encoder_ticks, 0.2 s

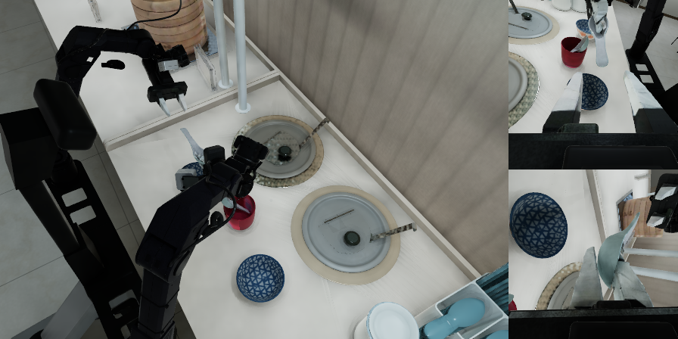R joints 26 106 -82 24 53 -124, 316 -44 199, -5 89 -45, 28 44 85, 12. L joints -9 114 -99 59 -77 67, 335 111 231, -14 -97 -21, -96 8 25, 43. Camera 113 -559 920, 33 47 -82, 81 -59 -1
2348,3253,1119,2324,2651,639,12,1946,3349,916,2719,1169,2806,43

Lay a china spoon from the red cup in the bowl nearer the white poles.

2348,3250,1115,2326,2651,639,0,1946,3349,916,2719,1169,2806,42
